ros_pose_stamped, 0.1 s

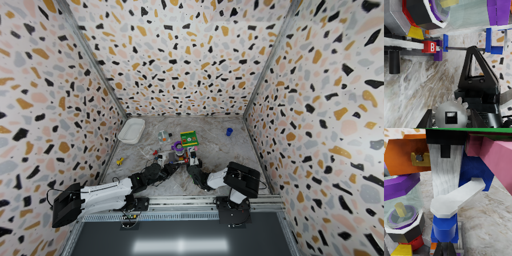R 262 -57 116, 95 20 -23, 21 -98 0, 5. L 173 38 130, 52 -71 -47, 13 -48 87, 40. Camera -138 -48 898, 64 -2 -77, -1 -100 1
right_pose: {position: {x: 0.2622, y: -0.0569, z: 0.1164}, orientation: {x: -0.779, y: -0.082, z: -0.618, w: 0.064}}
right_gripper: {position: 0.0054}
left_pose: {position: {x: 0.1734, y: 0.0384, z: 0.1296}, orientation: {x: 0.835, y: 0.193, z: 0.201, w: 0.474}}
left_gripper: {position: 0.0397}

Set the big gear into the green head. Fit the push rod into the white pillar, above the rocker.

right_pose: {position: {x: 0.2683, y: -0.0558, z: 0.1226}, orientation: {x: -0.776, y: -0.068, z: -0.623, w: 0.069}}
right_gripper: {position: 0.0017}
left_pose: {position: {x: 0.1734, y: 0.0383, z: 0.1294}, orientation: {x: 0.836, y: 0.193, z: 0.200, w: 0.474}}
left_gripper: {position: 0.0000}
